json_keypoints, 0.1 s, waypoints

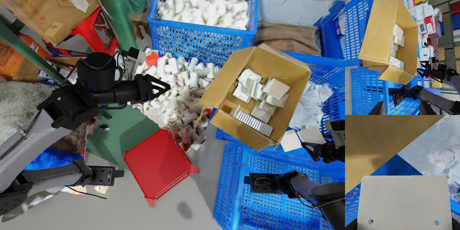R 169 -509 125, 55 27 -79, 35 -93 -8, 86. L 262 72 351, 31 -85 -43, -18 -50 85, 39. Camera 37 25 803, 31 3 -95, 4 -100 -2
{"right": {"points": [103.0, -542.1, 219.9, 149.9, -459.9, 129.0, 187.5, -558.8, 120.9]}, "left": {"points": [224.4, 173.7, 402.4, 256.9, 57.5, 375.8, 267.3, 86.8, 325.8]}}

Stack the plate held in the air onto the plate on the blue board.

{"right": {"points": [97.3, -540.2, 170.4, 145.7, -478.0, 69.3, 173.9, -563.5, 70.4]}, "left": {"points": [225.2, 176.8, 400.2, 259.1, 62.0, 369.0, 268.3, 94.3, 318.7]}}
